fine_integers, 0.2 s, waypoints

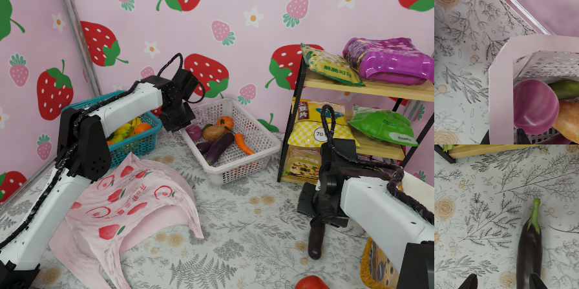R 321 -280 98, 49 3 -87, -15 -98 -12, 44. L 584 148 95, 53 14 -83, 60 -76 26, 18. Camera -106 -143 615, 75 18 -63, 23 -97 0
32134,-27951,9787,-29546,2626,-7612,4351,58402,14809,9479,27478,10661,8795,1759

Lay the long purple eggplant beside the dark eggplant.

36928,-17607,17787,-29432,3565,-7575,4425,58386,14818,9493,27421,10645,8824,1218
